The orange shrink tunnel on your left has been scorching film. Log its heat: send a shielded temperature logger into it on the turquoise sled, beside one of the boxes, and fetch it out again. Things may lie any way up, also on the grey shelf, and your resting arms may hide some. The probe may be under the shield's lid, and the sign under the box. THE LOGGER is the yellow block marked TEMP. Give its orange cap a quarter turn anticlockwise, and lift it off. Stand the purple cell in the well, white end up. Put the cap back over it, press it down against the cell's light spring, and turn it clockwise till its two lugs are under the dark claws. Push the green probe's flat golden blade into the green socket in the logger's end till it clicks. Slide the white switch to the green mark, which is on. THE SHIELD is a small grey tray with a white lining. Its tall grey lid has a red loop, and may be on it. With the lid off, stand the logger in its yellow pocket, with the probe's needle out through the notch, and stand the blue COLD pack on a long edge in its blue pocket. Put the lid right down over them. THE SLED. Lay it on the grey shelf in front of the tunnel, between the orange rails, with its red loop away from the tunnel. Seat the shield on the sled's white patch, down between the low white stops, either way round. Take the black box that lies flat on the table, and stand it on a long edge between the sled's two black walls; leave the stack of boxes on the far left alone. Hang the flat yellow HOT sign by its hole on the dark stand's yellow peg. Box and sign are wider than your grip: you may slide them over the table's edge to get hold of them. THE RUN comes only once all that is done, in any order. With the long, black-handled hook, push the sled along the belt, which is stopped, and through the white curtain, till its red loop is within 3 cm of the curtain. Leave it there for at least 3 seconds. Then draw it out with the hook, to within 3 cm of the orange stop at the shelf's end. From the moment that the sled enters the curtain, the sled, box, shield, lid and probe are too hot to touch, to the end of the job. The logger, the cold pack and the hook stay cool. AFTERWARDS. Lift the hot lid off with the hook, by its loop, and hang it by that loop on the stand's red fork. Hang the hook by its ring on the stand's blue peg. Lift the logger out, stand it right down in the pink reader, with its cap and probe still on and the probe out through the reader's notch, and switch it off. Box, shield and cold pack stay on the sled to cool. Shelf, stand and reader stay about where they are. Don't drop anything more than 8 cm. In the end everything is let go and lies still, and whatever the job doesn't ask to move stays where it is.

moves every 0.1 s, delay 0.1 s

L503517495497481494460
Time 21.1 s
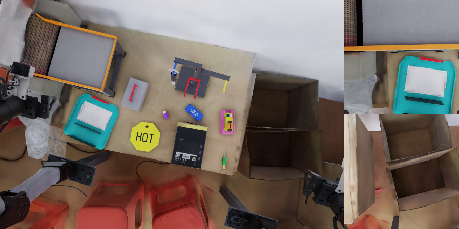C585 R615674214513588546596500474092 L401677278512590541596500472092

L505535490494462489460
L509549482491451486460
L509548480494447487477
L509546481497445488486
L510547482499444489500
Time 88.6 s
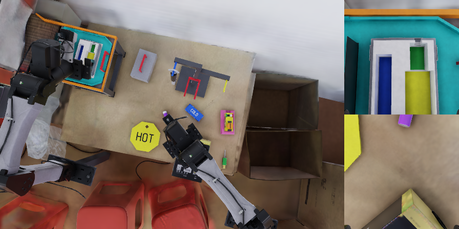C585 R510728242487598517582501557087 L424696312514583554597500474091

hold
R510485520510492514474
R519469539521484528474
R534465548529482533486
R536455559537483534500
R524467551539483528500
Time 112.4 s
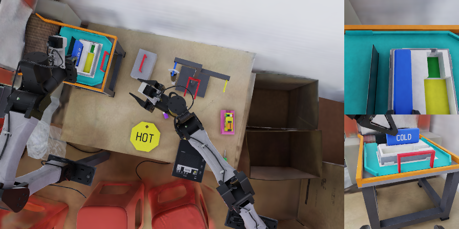C585 R469703288414511549550500587054 L418695313517569570597501475016

L500490500511500497490
L500491498510500498490
L501490498509500498490
L501489499507500498490
L500489499506500499490
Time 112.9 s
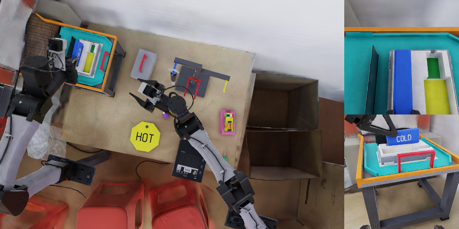C585 R469703288414511549550500587054 L418696313518566573597501475016

L500489499506500499490
L501489499506500499490
L501489499506500499490
L500489500506500499490
L499488501505500499490
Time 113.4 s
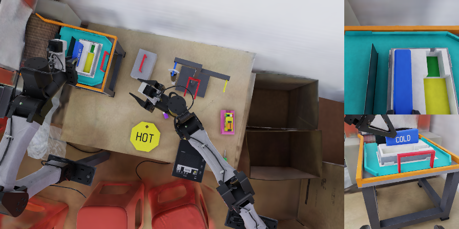C585 R469703288414511549550500587054 L418697312519566573597501475016

L500483504507499499490
L501483504507500499490
L501485505506499499490
L499489506505499499490
L499494506503499500490
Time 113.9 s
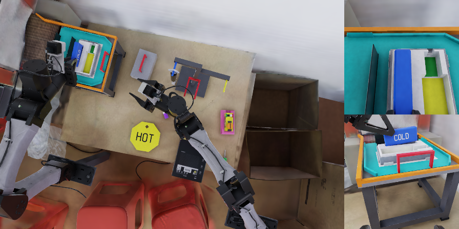C585 R469702288414511549550500587054 L418695311519564575597501474016

L499496504
L500497503
L499498502
L499499502
L499499502
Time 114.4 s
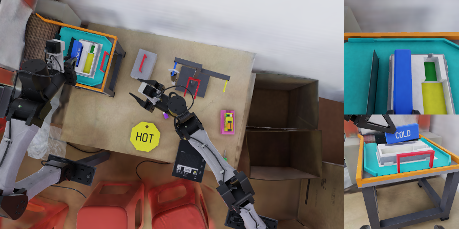C585 R469702288414511549550500587054 L418694312520562576597501474016

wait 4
L500503501
L500508501498500500490
L499508499
L499508497
L499511494
L498513491496500501490
L498515490495500501490
L498514491493500502490
L498515491491500502490
L498516492490499503490
L498515493489499503490
L499513498489499503490
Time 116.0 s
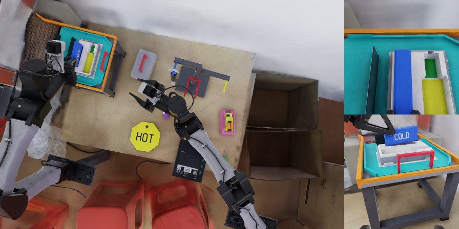C585 R469702288414511549550500587054 L418695311519564575597501474016

L499512500490499503490
L499513498491499503490
L498514495492499503490
L497514494492499502490
L498514494493500502490
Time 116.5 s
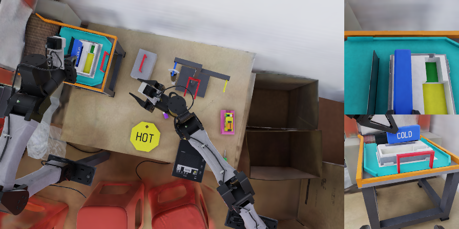C585 R469702288414511549550500587054 L418694313518566573597501475016

L498513495493500502490
L498513494494500502490
L498512495494500502490
L499508496496500501490
L499507497497500501490
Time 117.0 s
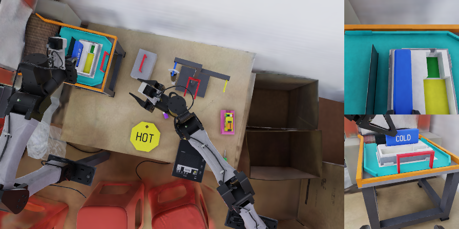C585 R469702288414511549550500587054 L418696312518569571597501475016

L499507497
L499507497
L499507497
L499507497
L499507497
L499506497
L499506497
L499506497
L499506497
L499500499499500500490
L500493501500500500490
L501492502503500499490
L501491502505500499490
L501491502506500498490
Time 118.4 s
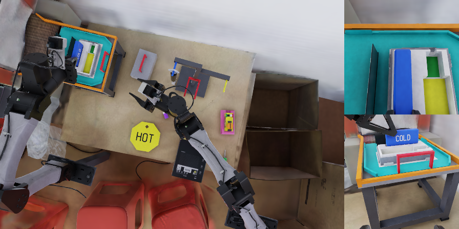C585 R469702288414511549550500587054 L418696312517569570597501475016

L501490502508500498490
L501489502510500497490
L501488503511500497490
L501488501510500497490
L501489500509500498490
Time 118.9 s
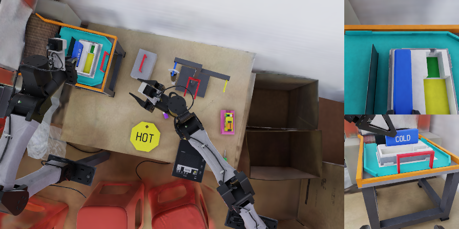C585 R469702288414511549550500587054 L418696312518567572597501475016

L501489500508500498490
L501489500507500498490
L501488500506500498490
L501488500506500498490
L501488500506500498490
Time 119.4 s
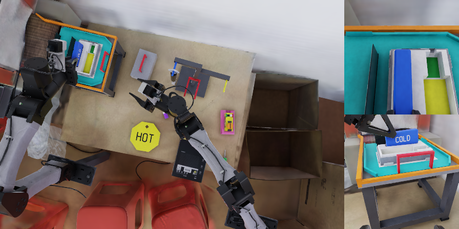C585 R469702288414511549550500587054 L418696312518565573597501475016

L501488500506500498490
L501488501506500498490
L502484504507500498490
L502482504507500498490
L502483505506500498490
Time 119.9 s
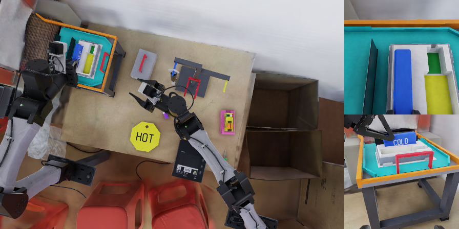C585 R469702288414511549550500587054 L418698311518566573597501475016

L502486505506500498490
L502490505504500499490
L502493505503500499490
L501496503
L501497503
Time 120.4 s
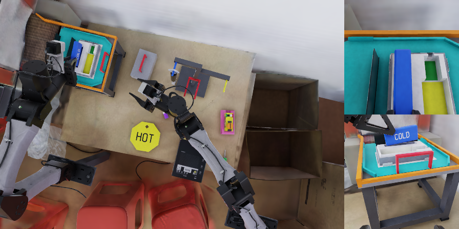C585 R469702288414511549550500587054 L418694312519562576597501475016

L500498502
L500498501
hold
hold
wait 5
L499505500
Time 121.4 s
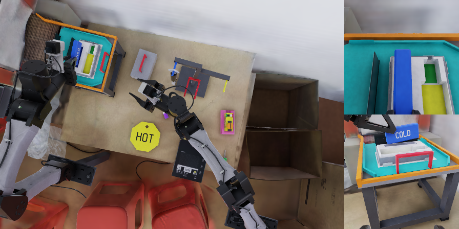C585 R469702288414511549550500587054 L418694312519561577597501475016

L499510499498500501490
L499511498
L498511496
L498513493496500501490
L497515490495500501490
L496517488495500501490
L497518489493500502490
L497519490490500503490
L497519491489500503490
L497518492488500503490
